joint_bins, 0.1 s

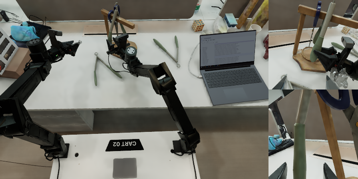R joints 30 148 103 56 -9 17, 591 70 134, 77 62 16, 64 -72 -28, 45. L joints 4 88 61 11 41 -5, 464 229 244, 77 -60 -23, -54 -79 29, 46. Camera -138 -47 847, 48 -1 -88, -3 -100 0

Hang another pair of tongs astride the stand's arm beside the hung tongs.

128 118 109 133 129 126 130 128 128 128 128 128 128 131
